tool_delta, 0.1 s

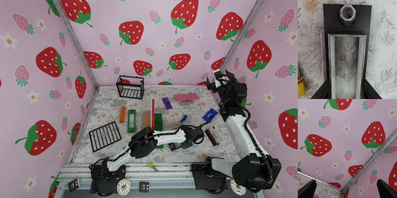R 393 456 540, -2 -10 100, 82 -57 -4, 92. L 244 843 297, 18 95 24, 38 16 -91, 47. Camera 878, 0 78 62, 100 0 0

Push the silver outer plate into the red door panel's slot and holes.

R500500500500500500500 L505496473500500500454
